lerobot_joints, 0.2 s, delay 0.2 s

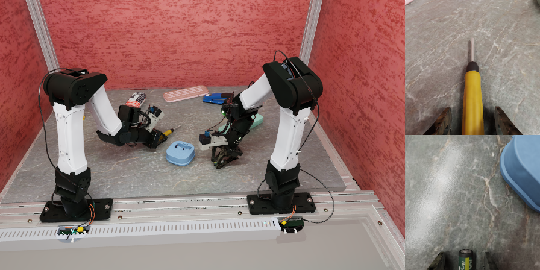R joints 24 91 41 -38 -31 -85, 183 -126 14, -18 49 -85, 94 33 -1, 39. L joints -28 105 29 44 14 10, 342 78 15, 60 -60 -53, -70 -71 1, 44. Camera -600 -36 732, 79 -4 -61, -5 -100 0
{"right_j1.pos": 23.9, "right_j2.pos": 90.8, "right_j3.pos": 41.3, "right_j4.pos": -37.8, "right_j5.pos": -31.1, "right_j6.pos": -85.3, "right_grip.pos": 41, "left_j1.pos": -27.5, "left_j2.pos": 104.9, "left_j3.pos": 28.7, "left_j4.pos": 43.8, "left_j5.pos": 14.2, "left_j6.pos": 9.6, "left_grip.pos": 46}

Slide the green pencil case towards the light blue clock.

{"right_j1.pos": 23.9, "right_j2.pos": 88.4, "right_j3.pos": 43.9, "right_j4.pos": -43.5, "right_j5.pos": -30.7, "right_j6.pos": -85.3, "right_grip.pos": 42, "left_j1.pos": -27.3, "left_j2.pos": 101.6, "left_j3.pos": 29.6, "left_j4.pos": 38.6, "left_j5.pos": 15.0, "left_j6.pos": 9.9, "left_grip.pos": 51}
